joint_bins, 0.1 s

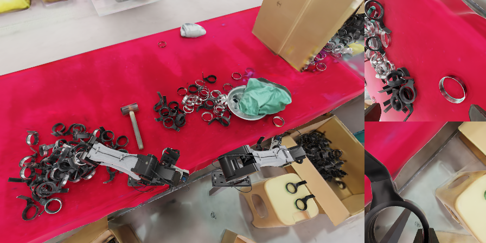R joints -76 64 36 -46 -20 -51, 107 -422 75, 39 -17 -90, -38 -93 1, 7. L joints -107 41 40 -72 -40 22, 67 76 157, 55 -40 -73, -62 38 -68, 91. Camera -173 36 978, 48 0 -88, -1 -100 0

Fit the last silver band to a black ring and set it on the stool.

119 134 125 138 128 128 0 128 128 128 128 128 128 255
